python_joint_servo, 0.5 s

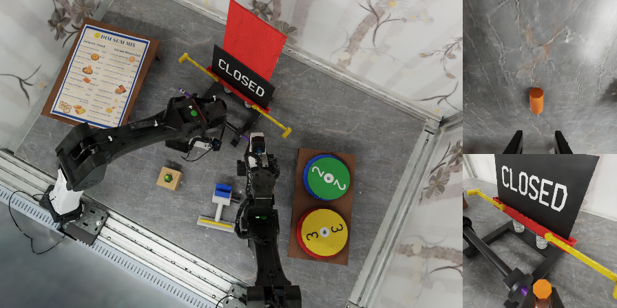R joints 29 97 40 37 -2 -1, 402 -77 133, 81 47 -36, 51 -86 1, 13. L joints -34 127 99 -75 -11 43, 331 133 55, -5 30 -95, -98 -19 0, 29. Camera 203 -118 1022, 16 9 -98, 46 -89 -1
right.servo_j([0.502, 1.685, 0.706, 0.647, -0.038, -0.011])
right.gripper.move(0.013)
left.servo_j([-0.596, 2.208, 1.735, -1.312, -0.197, 0.757])
left.gripper.move(0.029)

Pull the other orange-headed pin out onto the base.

right.servo_j([0.500, 1.663, 0.705, 0.641, -0.040, -0.013])
right.gripper.move(0.000)
left.gripper.move(0.030)
